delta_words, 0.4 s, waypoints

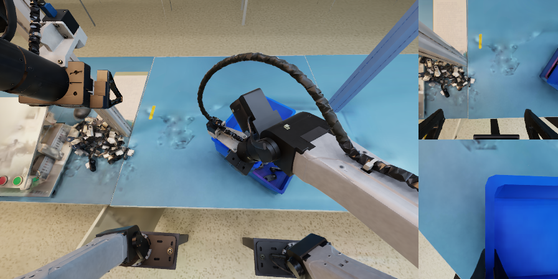R 57 443 190, -26 93 28, 61 -7 79, 7. L -237 246 234, 2 88 48, 100 1 -6, 93. Camera 566, -3 88 48, 100 3 0

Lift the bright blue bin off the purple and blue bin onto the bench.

R right 117 up 108 away 12 tipaway 1 cw 9 tipleft 1 close 7
